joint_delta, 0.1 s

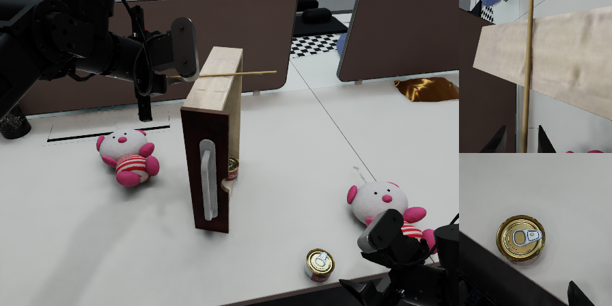R joints 9 18 18 -43 -17 -17, 171 -220 88, 62 44 -66, 57 -82 -1, 70. L joints -24 103 118 -49 17 75, 446 55 333, 55 -61 -57, -70 2 -71, 21. Camera -38 35 598, 72 -11 -69, -15 -99 0

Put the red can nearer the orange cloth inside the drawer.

R500500500500500500501 L523450479475515496501
